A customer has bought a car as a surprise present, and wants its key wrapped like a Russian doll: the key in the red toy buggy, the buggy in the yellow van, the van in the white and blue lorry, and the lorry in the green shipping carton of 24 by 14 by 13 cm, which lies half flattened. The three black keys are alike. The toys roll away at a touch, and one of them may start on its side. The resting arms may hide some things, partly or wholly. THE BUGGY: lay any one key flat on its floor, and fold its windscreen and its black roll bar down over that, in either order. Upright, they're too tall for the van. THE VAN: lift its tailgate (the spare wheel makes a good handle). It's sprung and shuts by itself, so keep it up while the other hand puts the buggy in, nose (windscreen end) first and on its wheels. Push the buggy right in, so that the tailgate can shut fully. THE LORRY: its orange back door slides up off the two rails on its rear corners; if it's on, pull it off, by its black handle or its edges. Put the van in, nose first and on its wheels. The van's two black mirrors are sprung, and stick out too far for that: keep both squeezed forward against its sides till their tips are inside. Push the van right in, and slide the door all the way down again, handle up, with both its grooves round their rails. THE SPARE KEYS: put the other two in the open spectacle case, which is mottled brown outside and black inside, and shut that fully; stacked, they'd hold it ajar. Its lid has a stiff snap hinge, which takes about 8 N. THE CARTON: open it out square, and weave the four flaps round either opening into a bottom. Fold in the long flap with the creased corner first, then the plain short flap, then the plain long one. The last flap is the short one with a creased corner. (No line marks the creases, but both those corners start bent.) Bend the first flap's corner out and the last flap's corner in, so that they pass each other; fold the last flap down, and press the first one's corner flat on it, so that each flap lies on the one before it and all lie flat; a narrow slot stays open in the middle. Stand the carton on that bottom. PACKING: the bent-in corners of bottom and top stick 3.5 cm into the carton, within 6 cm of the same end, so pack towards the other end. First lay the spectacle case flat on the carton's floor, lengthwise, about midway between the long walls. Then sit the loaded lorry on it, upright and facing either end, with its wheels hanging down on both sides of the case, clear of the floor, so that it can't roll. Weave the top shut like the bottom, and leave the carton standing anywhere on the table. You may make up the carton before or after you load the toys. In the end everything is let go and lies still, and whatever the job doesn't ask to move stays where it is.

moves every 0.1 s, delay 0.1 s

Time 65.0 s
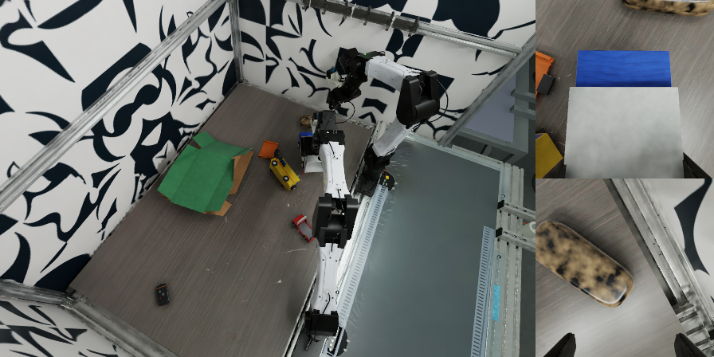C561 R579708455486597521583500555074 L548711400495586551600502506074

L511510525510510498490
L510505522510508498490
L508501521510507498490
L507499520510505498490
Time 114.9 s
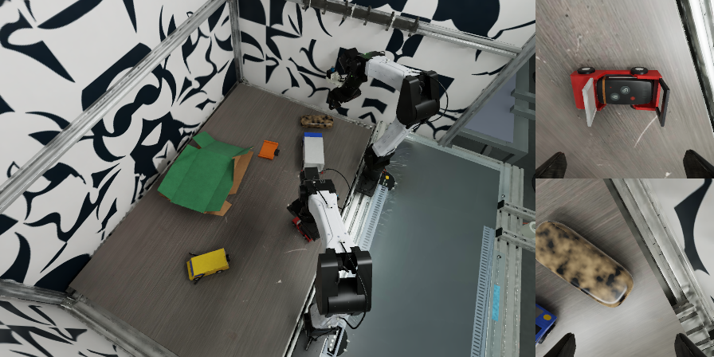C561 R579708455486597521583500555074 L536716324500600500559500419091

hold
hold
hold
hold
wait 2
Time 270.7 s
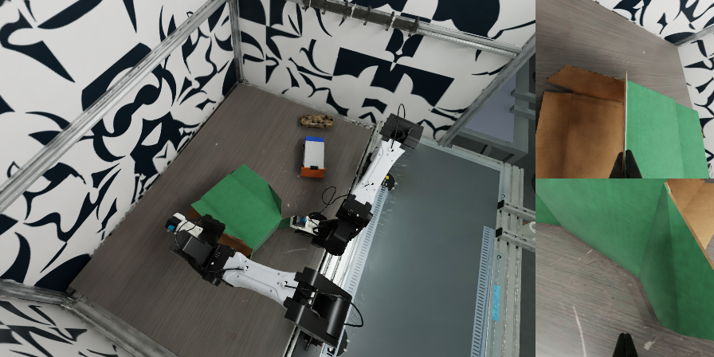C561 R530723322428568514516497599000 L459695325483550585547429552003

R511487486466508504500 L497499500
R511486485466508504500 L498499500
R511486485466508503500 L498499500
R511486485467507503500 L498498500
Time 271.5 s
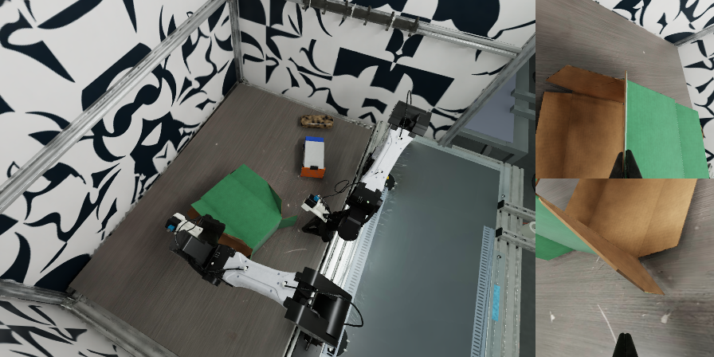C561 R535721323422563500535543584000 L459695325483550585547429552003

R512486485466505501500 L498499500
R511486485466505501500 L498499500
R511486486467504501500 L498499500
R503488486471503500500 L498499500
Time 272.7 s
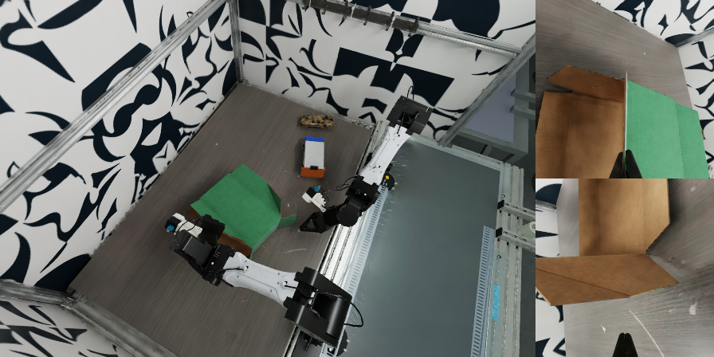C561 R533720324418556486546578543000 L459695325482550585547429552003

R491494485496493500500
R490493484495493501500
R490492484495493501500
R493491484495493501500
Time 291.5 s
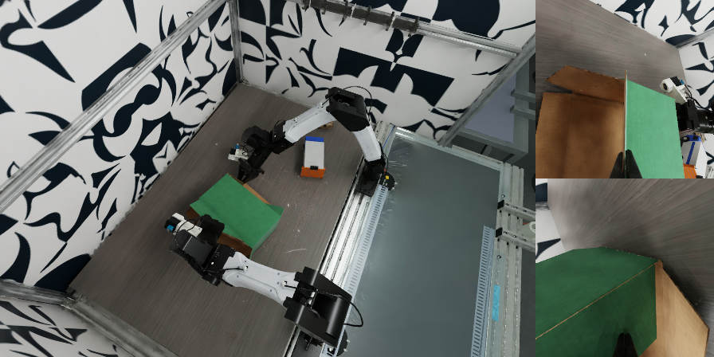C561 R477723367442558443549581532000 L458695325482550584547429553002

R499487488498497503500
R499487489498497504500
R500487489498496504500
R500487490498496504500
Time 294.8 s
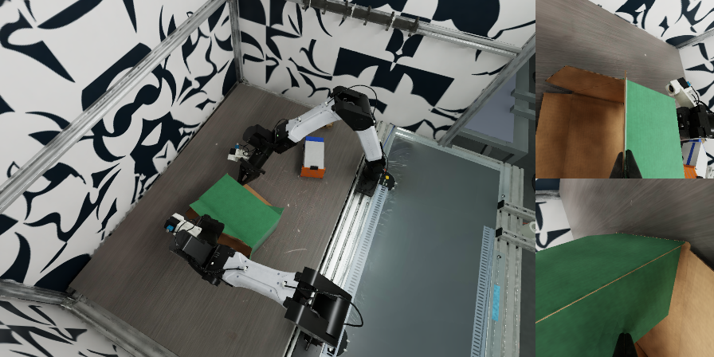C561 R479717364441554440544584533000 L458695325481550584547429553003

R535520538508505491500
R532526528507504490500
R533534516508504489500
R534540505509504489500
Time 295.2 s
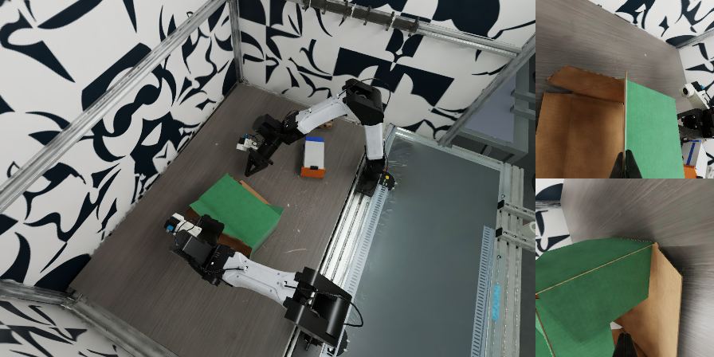C561 R486716373439556445545583534000 L458695325481550584547429553003

R536547497509505489500
R531545492509505491500
R523540491509505493500
R513529499507506495500
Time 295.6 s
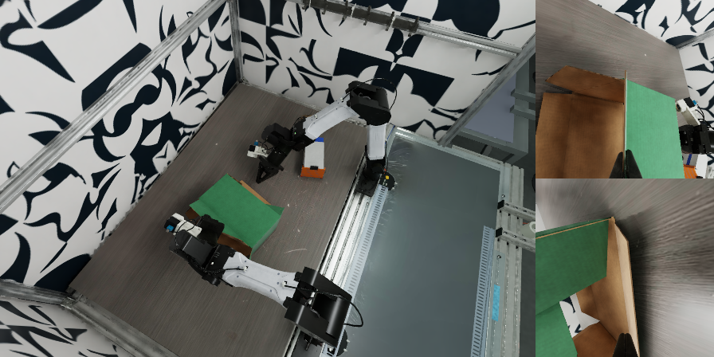C561 R497725370443563448550577539000 L458695325481550584547429553003

R510524503507507495500
R510522504506507495500
R512524503506507494500
R513525502505506494500
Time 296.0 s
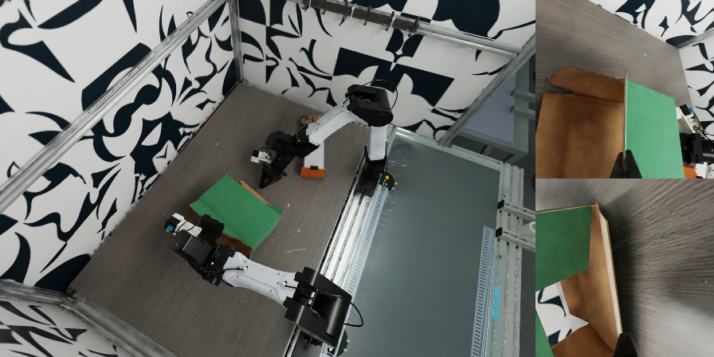C561 R499729367442565451551576541000 L458695325481550584547429553003

R512524504505506493500
R511523505505506494500
R510521505505505494500
R511522505504505494500
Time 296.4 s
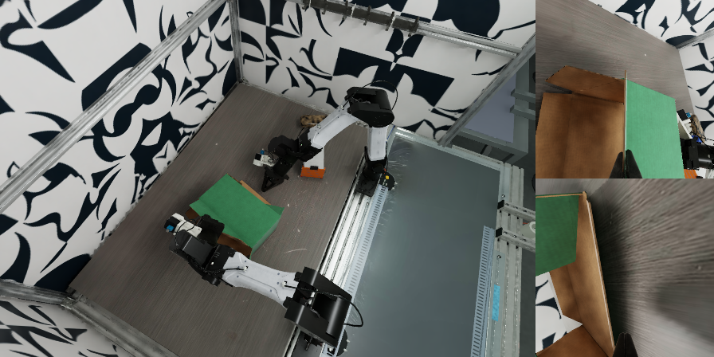C561 R501731365441566453552575541000 L458695325481550584547429553003

R511522505504505493500
R511521506504505493500
R510520507504505493500
R510519508504504493500
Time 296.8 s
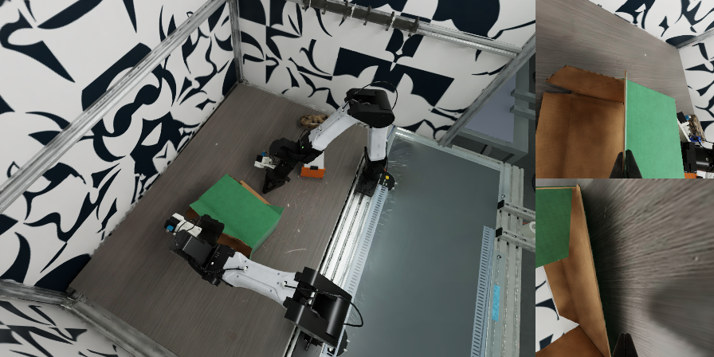C561 R502733364441567454552575541000 L458695325481550584547429553003

R509519508504504493500
R509518508504504493500
R509518508504504493500
R509518508504504493500
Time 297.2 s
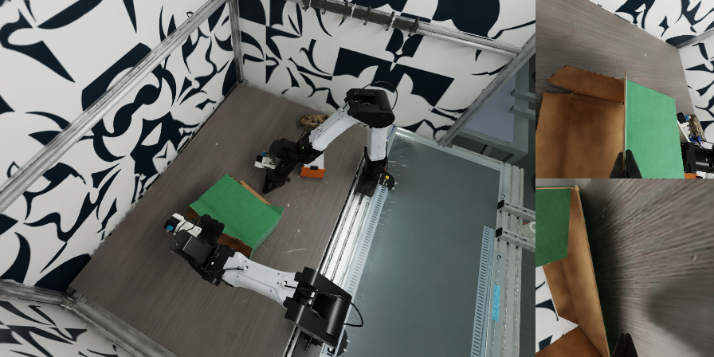C561 R502733364441567455553574541000 L458695325481550584547429553003

R509518508503504493500
R509518508503504493500
R510518508503504493500
R509518508503504494500
R509518508503504494500
R509518508504504493500
R509518508504503493500
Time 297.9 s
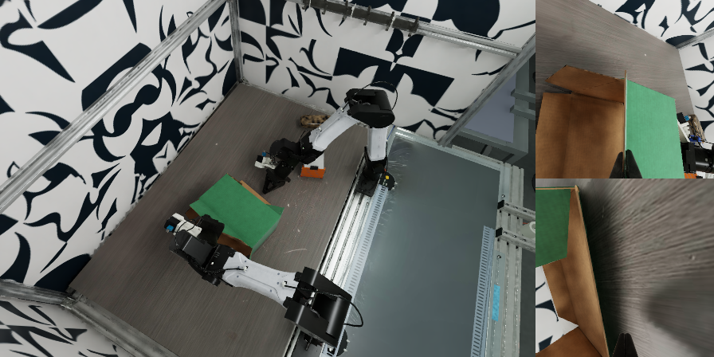C561 R502733364441567455552575541000 L458695325481550584547429553003

R509518508503503493500
R509518508503503493500
R509518508504503493500
R509518508504504493500
R509518508504503493500
R509518508503503493500
R509518507503503493500
R509518508504504493500
R509518508504504493500
R509518508504503493500
R509517508503503493500
R509518508503503493500
R503517501503504493500
R497517494503503493500
R491516488503504493500
R486517486504504493500
R490521491504505491500
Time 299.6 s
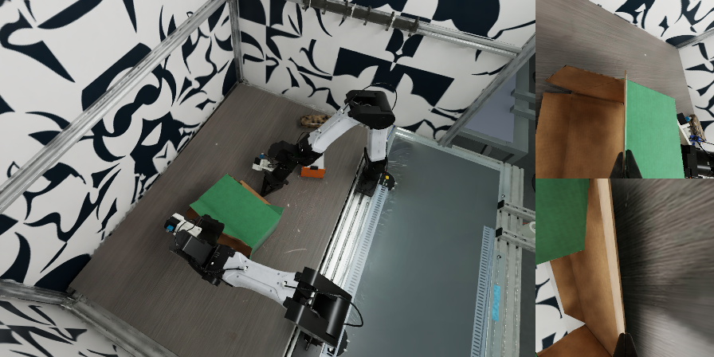C561 R499730360440565454551576542000 L458695324481550584547429553003

R491521491504504491500 L502500502
R493513491503503492500 L504500504
R498508498503504492500 L504500504
R498508503504505491500 L504500504
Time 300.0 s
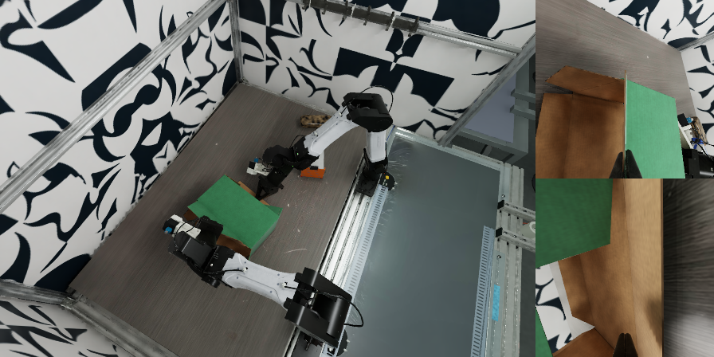C561 R495728354440565453550576542000 L457695324480551584546430554003

R496507502504505490500 L504500504
R493505497504505492500 L504500504
R492508494504505492500 L504500504
R498518500505505491500 L504500504
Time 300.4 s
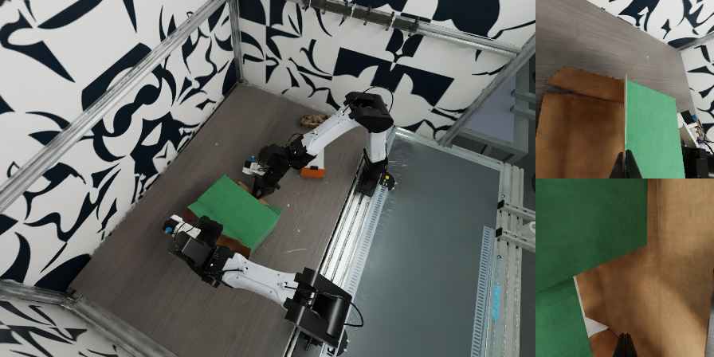C561 R491723351440565453550576541000 L457695324480551584546430554003

R502524506505505490500 L504500504
R518528510502502494500 L504500504
R533528509500499498500 L504500504
R537528509500498499500 L504500504
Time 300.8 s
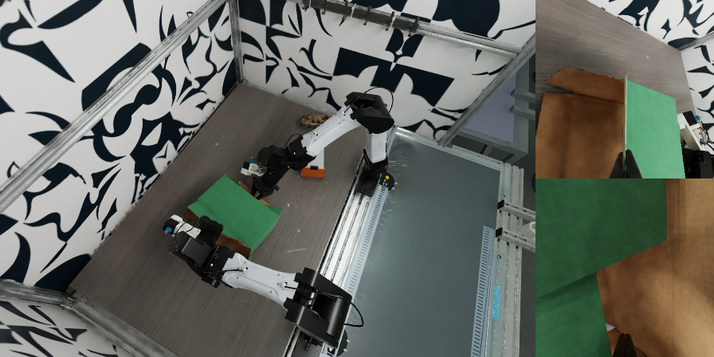C561 R490721349439565454550576541000 L457695324480551584546430554003

R538517507498496503500 L504500504
R533505504497494510500 L504500504
R530504504497495509500 L504500504
R531506499497494509500 L504500504
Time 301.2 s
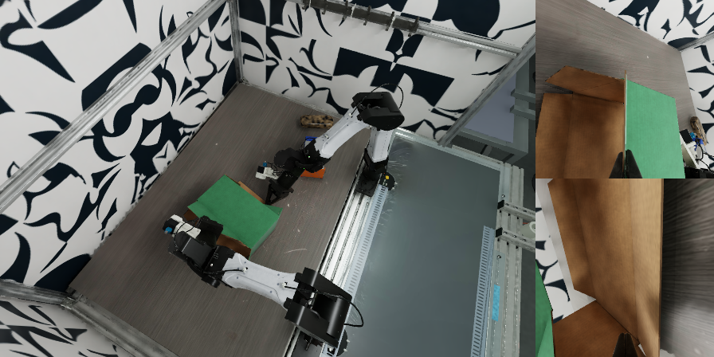C561 R504727348442562447546579540000 L457695324480551584546430554002

R530506493496493511500 L504500504
R528508493497494509500 L504500504
R527507487496494509500 L504500504
R526504479496493511500 L504500504
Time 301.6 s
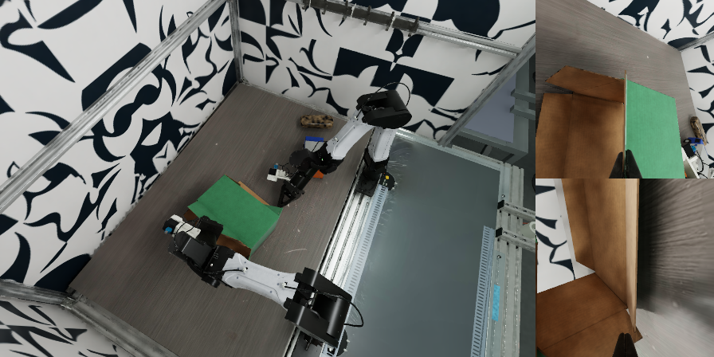C561 R516727346440551438535586538000 L457695324480551584546430554002

R523504480496494510500 L504500504
R516506479496496508500 L504500504
R508508478496498506500 L504500504
R504512486498500502500 L504500504
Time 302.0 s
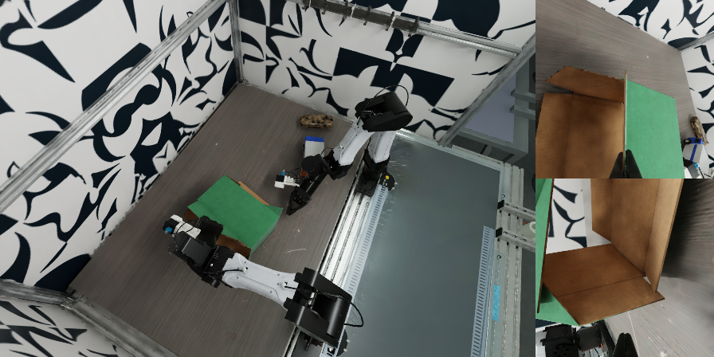C561 R523725339441541430521591536000 L457695324480551584546430554002

R502514497500503499500 L504500504
R490513512502506497500 L504500504
R482516519503506496500 L504500504
R475517522503506494500 L504500504
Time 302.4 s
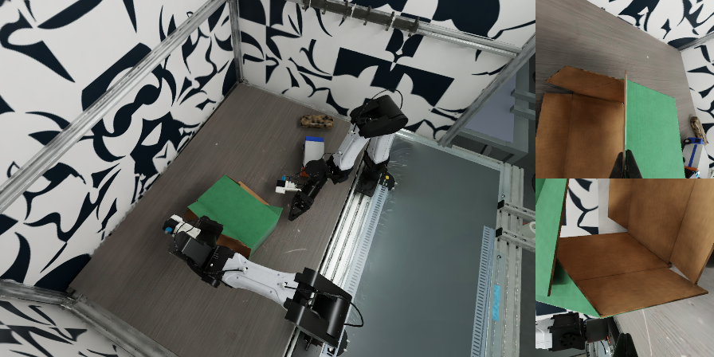C561 R524723333442533425512594532000 L457695324480551584546430554002

R471518522504505494500 L504500504
R475522517504504492500 L504500504
R478525513505503492500 L504500504
R478523515505505493500 L505500504
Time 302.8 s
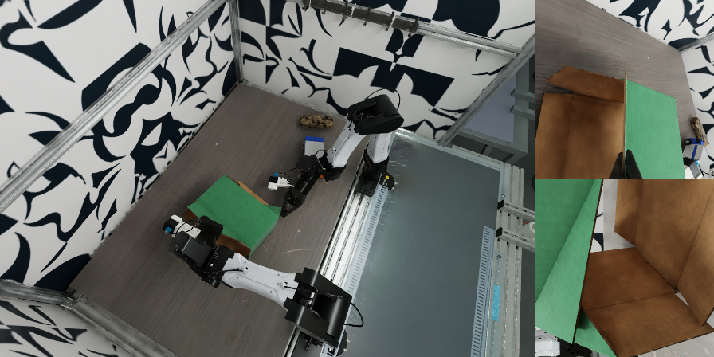C561 R518721335443532424512595530000 L457695323479551584546430554003

R474521514506507494500 L506500504
R472520514506509495500 L507500505501503499498
R470519513506510496500 L508500506501504499498
R472518514506511497500 L510501506501505499498
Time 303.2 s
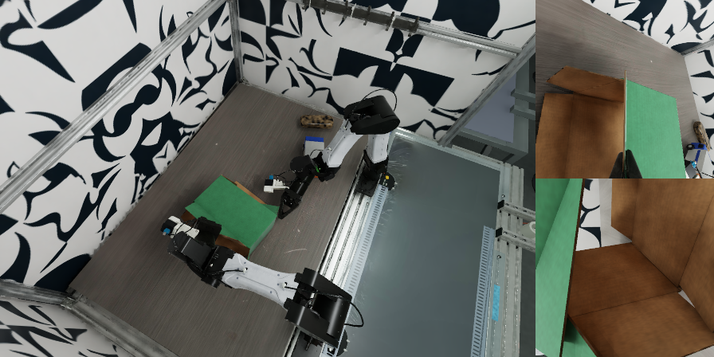C561 R515722333448533421514594531000 L455695323476551582545431556003

R473517514506511498500 L512501507502506499498
R473516513506511499500 L514501508502507498498
R471516512506511499500 L514501508502507498498
R471515511506512499500 L515501509502508498498
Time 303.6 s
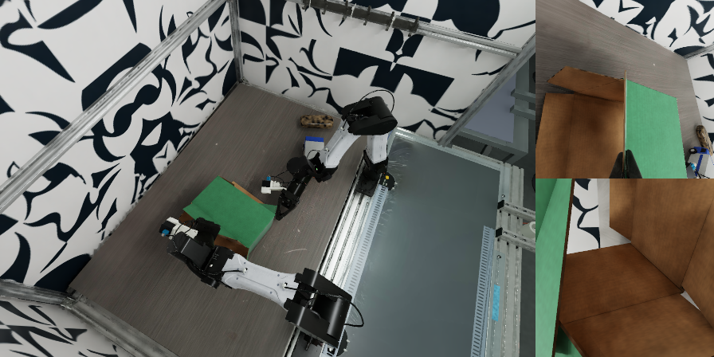C561 R514722333449534421515594531000 L454695322474552582544431558003

R470515511506512499500 L516501510502508498498
R472514512506512499500 L518501510503509498498
R474514514506512500500 L518501511503509498498
R475514516506512500500 L519501511503510498498
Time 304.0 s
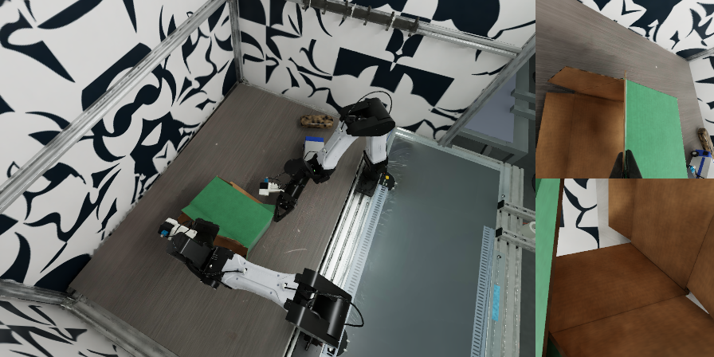C561 R512723331450535421515594531000 L453695322473552581544432559003

R475513516506513500500 L519501511503510498498
R475514516506512500500 L519501511503510498498
R475514516506512500500 L519501511503510498498
R476513516506512500500 L519501511503510498498
R476513516506513500500 L519501511503510498498
R475513516506513500500 L519501511503510498498
R476514516506512500500 L519501511503510498498
R476513516506512500500 L519501511503510498498
R476513516506513500500 L519501511503510498498
R476513516506513500500 L519501511503510498498
R476514516506512500500 L519501511503510497498
R475513516506512500500 L519501511503510498498
R485507526506513500500 L519501511503510498498
R494501536506514500500 L519501511503510498498
R498499539506514500500 L519501511503510498498
R506495544505513500500 L519501511503509497498
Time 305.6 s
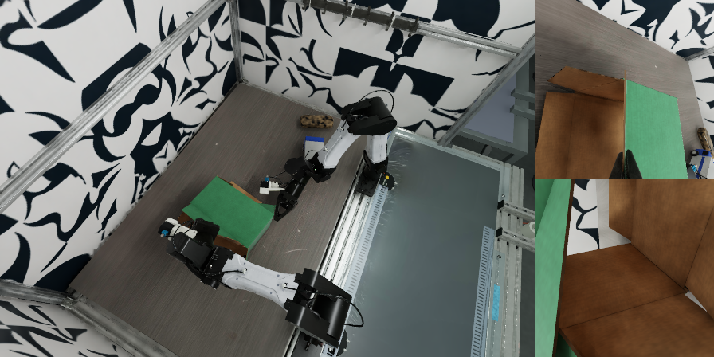C561 R513721333448535422515594531000 L454695322473552581544432558003

R513496542505511498500 L516501509503508497498
R512502536505510497500 L514501507502506497498
R513496530505508497500 L511501505502505497498
R515493523505506495500 L507501503502503497498
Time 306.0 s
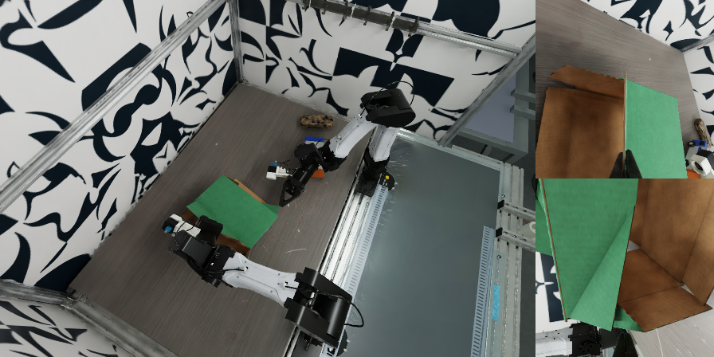C561 R516713343441532426512594531000 L457695324479551583548431555002

R513495511505505492500 L503500502
R506496500504504491500
R498512495504504489500
R492520495504504488500
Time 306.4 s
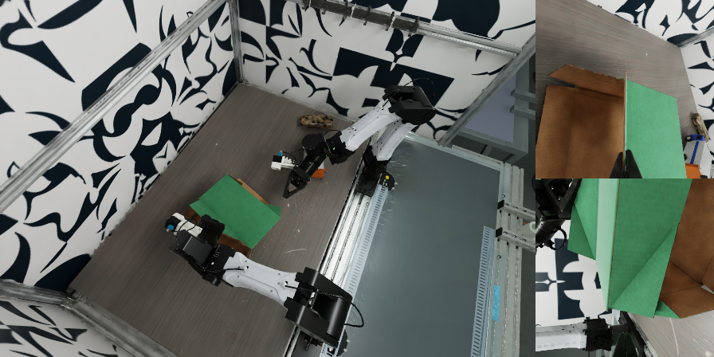C561 R519703344439530427509595531000 L458695324481551584549431553002

R490522499504505489500
R489524501504506490500
R491524503504506490500
R491524502503506491500
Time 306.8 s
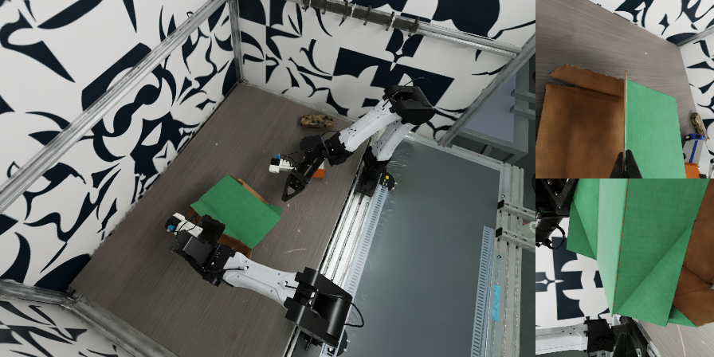C561 R518702341440532427511594532000 L459696324482551584548430553002

R489522502503506492500 L498498501
R488521501503505492500 L498498500
R489519502503505493500 L498498500
R490517504503505494500 L498498500
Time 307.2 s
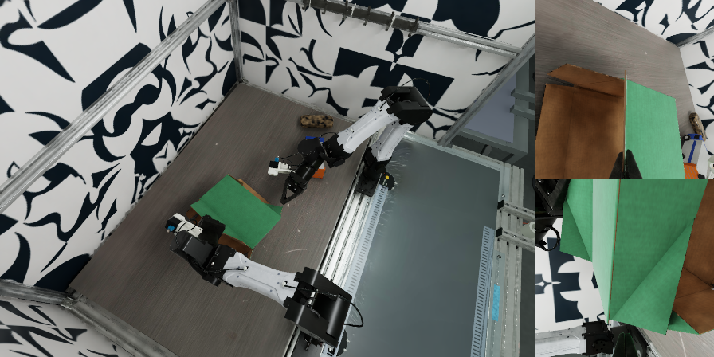C561 R517703339440533427513594532000 L459696325482551584547429553002

R493519505503505494500 L498498500
R494520506503505493500 L498498500
R494520506503505493500 L498498500
R494520506503505493500 L498498500
R494520506503505493500 L498498500
R494520506503505493500 L498498500
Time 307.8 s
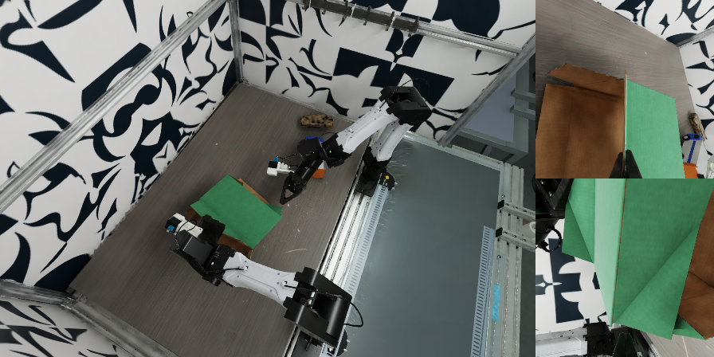C561 R516703339440533427513594532000 L459696325482551584547429553002

R495518505503504494500 L498498500
R497512504502503496500 L498498500
R498505502 L498498500
R499502501 L498498500
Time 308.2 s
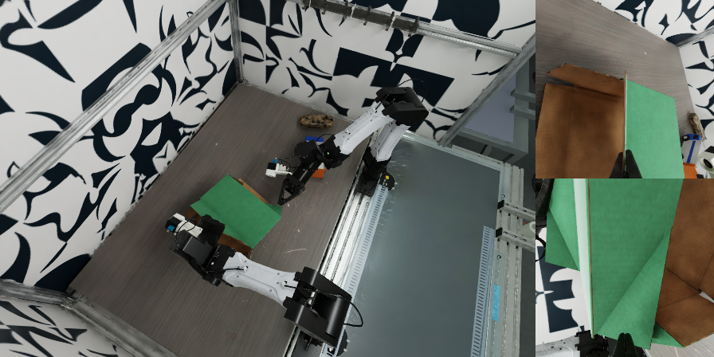C561 R515708340439538430519592533000 L459696325482551584547429552002

R500502501 L499498500
R500502501 L499498500
L499498500
L499498500
L498498500
L498498500
L499498500
L499498500
L499498500
